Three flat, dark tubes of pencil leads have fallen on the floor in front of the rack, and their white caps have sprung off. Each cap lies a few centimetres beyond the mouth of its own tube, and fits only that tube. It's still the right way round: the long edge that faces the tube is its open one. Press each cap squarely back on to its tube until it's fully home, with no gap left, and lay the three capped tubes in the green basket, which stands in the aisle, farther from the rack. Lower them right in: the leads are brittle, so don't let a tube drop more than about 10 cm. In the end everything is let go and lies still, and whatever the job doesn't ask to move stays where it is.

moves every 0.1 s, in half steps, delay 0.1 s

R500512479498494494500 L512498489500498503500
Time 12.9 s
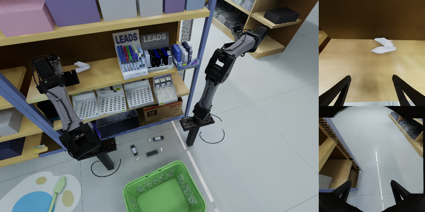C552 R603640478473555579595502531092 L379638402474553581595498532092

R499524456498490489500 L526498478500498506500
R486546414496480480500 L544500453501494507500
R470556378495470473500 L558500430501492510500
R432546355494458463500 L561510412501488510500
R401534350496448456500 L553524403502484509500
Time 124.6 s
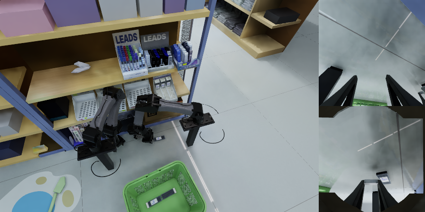C552 R485790387535594497507500600031 L423785370507600495565500576064

R474480461498420510490
R472480458498418510490
R467478457498418513490 L511498504501512502500
R467478457498418513490 L522496507501522502500
R466476455496418511490 L546492516500542500500
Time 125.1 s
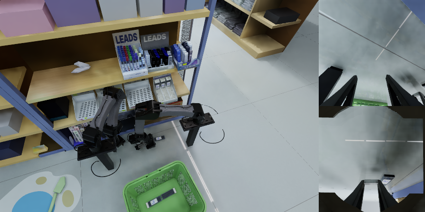C552 R489791380534593513459503591031 L423785369506600494566500575064

R458474452496418514490 L563488530502556499500
R452472449495418515490 L582486551506570498500
R454472447493418514490 L592484560509576495500
R454472447493418514490 L591482553505580496500
R454474445492418515490 L586480544502582499500
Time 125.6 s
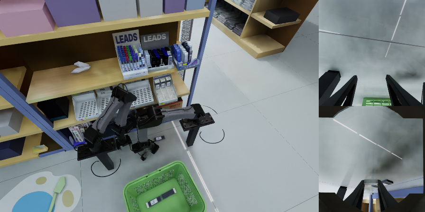C552 R491792373526593526420506560031 L436784372504600491590500544064

R456474443492418515490 L584478541502582499500
R454474439492418515490 L585476540503584500500
R452474436492418515490 L582476539503586500500
R452474433492416515490 L584476541501588502500
R449474438491422514490 L588476548504588499500
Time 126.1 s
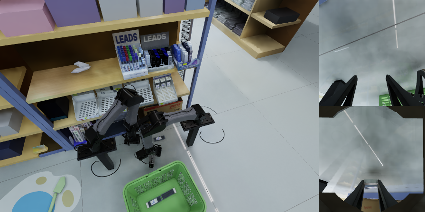C552 R493792367512594533401508514031 L451783377500599489600500495064

R448474444491426514490 L590474551506588500500
R450490448491444514490 L603472556506590500500
R451504447492456515490 L616472560506590500500
R454516453492472515490 L626476565506592500500
R461528462493482514490 L621482559504592502500
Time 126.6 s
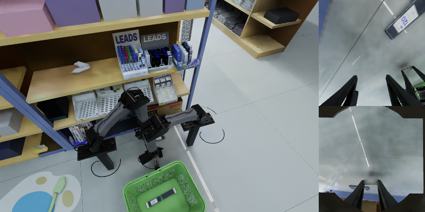C552 R491793361500595532403507477031 L472781386497600492584498446064

R472528474495488510490 L604496549501592507500
R481518482497492508490 L592502542499590511500
R480508480495494507490 L576504535499586514500
R476504479497496508490 L565502531501582513500
R477504477495496507490 L549516523501562510500
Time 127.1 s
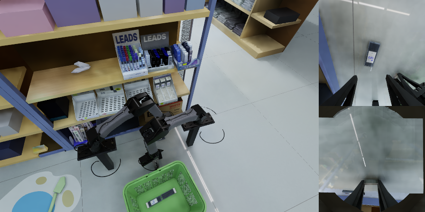C552 R490797360496595531404506472031 L497781397496600496547498412064

R479504479495496507490 L538534520501542510500
R484504479495496507490 L525544513499526508500
R486504481495496507490 L515544508501516507500
R486504481495498507490 L510528505501512504500
R486504481495498507490 L512516508504510502500
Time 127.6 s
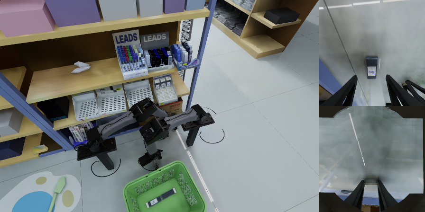C552 R489797360496595531404505472031 L503789399491599495529498404064

R486504481495498507490 L518502511504508499500
R486504481494498505490 L522496513506508498500
R486504481494498505490 L520494514506506498500
R486504481494498505490 L519496513506506498500
R486504481494498505490 L518496511506506498500
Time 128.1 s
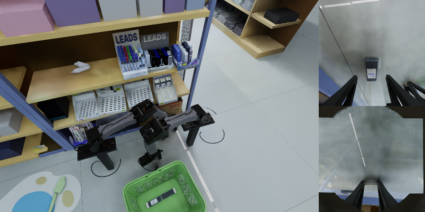C552 R489797360496595531404505472031 L503790399490599495528497404064

R486504481494498505490 L515498511506506498500
R487502482494498505490 L516496510506506498500
R490502485495498504490 L516496510506506498500
R494502490 L516496510506506498500
R495502491 L515496511506506498500
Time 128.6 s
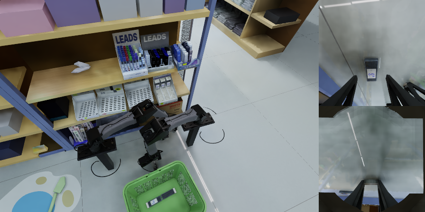C552 R487797359493595531404503471031 L503790399490599495528497404064

R496502493 L516496510506506498500
R496502493 L516496510506506498500
R496502493 L515496511506506498500
R496502493 L515496511506504498500
R496502493 L515496511505504496500
R496502493 L515496511505504496500
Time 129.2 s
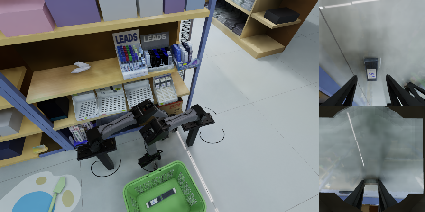C552 R487797359493595531404503471031 L503790399490599495527498404064

R496502493 L515496511505504496500
R496502493 L515496511505504496500
R496502493 L515496511505504496500
R496502493 L515496511505504496500
R496502493 L514498509
R496502493 L511500506
R496502493 L508500503
R496502493 L508500503
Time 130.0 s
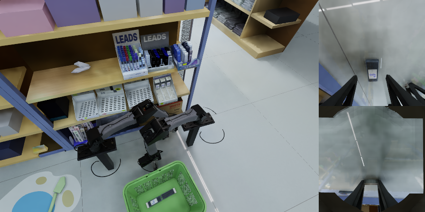C552 R487797359493595531404503471031 L504790400490599497525499403064

R496502493 L508500503
R496502493 L508500503
R496502493 L511512504502498499500
R496502493 L513520502
R496502493 L510526499
R496502493 L499522493500496503500
R496502493 L496518493498494504500
R496502493 L499516496498494504500
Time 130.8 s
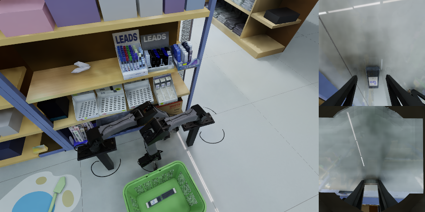C552 R487797359493595531404503471031 L506793401492600498524500403064

R496502493 L503516497500492503500
R496502493 L499512496500492503500
R496502493 L496510493498492504500
R496502493 L496510493498492504500
R496502493 L498508494500494503500
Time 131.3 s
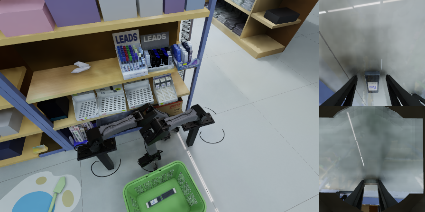C552 R487797359493595531404503471031 L507796401492600498525500403064

R496502493 L495504494498494504500
R496502493 L493502495498494504500
R496502493 L493502495500494503500
R496502493 L493502495500494503500
R496502493 L493502495500494503500
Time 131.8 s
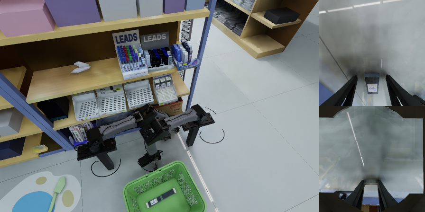C552 R487797359493595531404503471031 L508796401492600498525500403064

R496502493 L493502495500494503500
R496502493 L493502495500494503500
R496502493 L493502495500494503500
R496502493 L493502495
R496502493 L493502495
R496502493 L493502495
R496502493 L493502495
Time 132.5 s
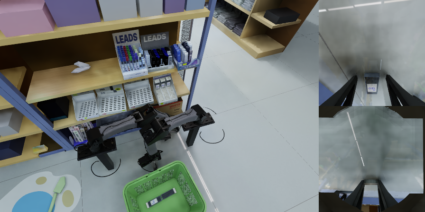C552 R487797359493595531404503471031 L508796401492600498528500404064

R496502493 L495502497
R496502493 L496500498
R496502493
R496502493
R496502493
R496502493
R496502493 L500500500500500500460
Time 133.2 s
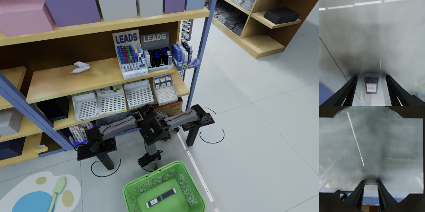C552 R487797359493595531404503471031 L507797400491600498528500404064

R496502493 L503500500500500500460
R496502493 L503500500500500500460
R496502493 L503500500500500500469
R496502493 L504500502500500500470
R496502493 L504500502502500499470
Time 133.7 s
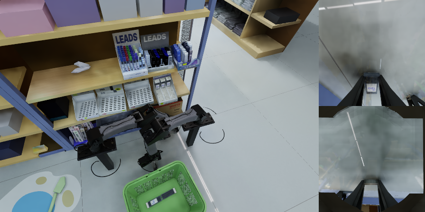C552 R487797359493595531404503471031 L506797400490599497528500404032

R496502493 L516462510503500495490
R496502493 L526424517505500490490
R496502493 L509422511503484492490
R496502493 L512424514508470488490
R496502493 L512446516510450484490
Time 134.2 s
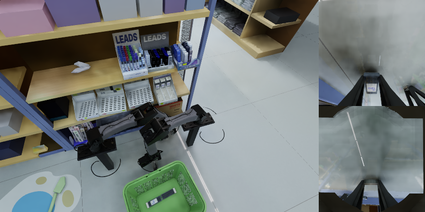C552 R487797359493595531404503471031 L500793396484599494531499405032

R496502493 L503470513510434484490
R496502493 L499482511510424484490
R496502493 L499480514510420484490
R496502493 L508472522511416479490
R496502493 L519464528513414475490
